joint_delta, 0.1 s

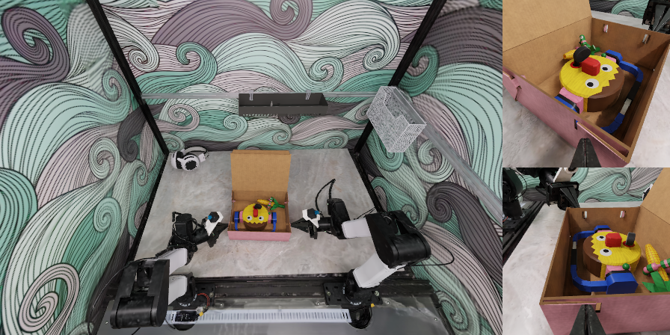R joints 7 94 24 23 -73 -47, 238 -110 84, 7 97 -21, 100 -7 1, 0. L joints 3 68 8 24 54 29, 239 175 80, 50 -79 -35, -84 -54 2, 0. Camera -128 62 890, 65 0 -76, -1 -100 -1

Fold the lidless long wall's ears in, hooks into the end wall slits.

R515509489533518523500 L463493484532499477500
